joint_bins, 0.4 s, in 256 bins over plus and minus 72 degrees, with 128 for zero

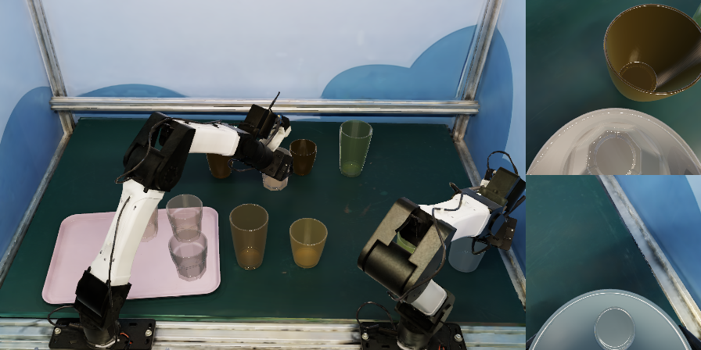R joints -46 54 30 -24 -14 -16, 217 -468 112, 62 -28 -73, -41 -91 0, 97. L joints -35 131 98 -14 0 0, 485 -38 58, 55 -39 -74, -58 -81 0, 83. Camera -622 -20 963, 76 1 -65, 2 -100 0

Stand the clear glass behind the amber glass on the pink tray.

130 128 150 103 130 131 255 128 123 127 123 129 128 192
